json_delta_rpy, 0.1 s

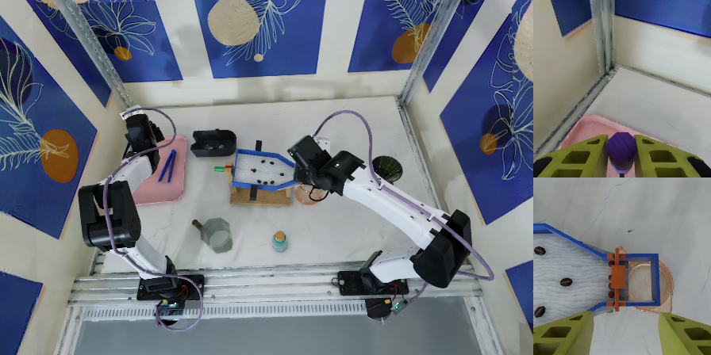R 278 -127 204, 58 7 -81, -10 -98 -15, 41. L 490 416 196, 84 40 -37, 44 -90 2, 14. Camera -177 -33 935, 52 4 -86, -1 -100 -5

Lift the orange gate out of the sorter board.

{"right": {"position": {"x": 2.8, "y": 0.4, "z": -3.5}, "grip": 0.43}, "left": {"position": {"x": -10.5, "y": -22.6, "z": 11.2}, "rotation": {"roll": 0.5, "pitch": 0.4, "yaw": -2.0}, "grip": 0.00}}
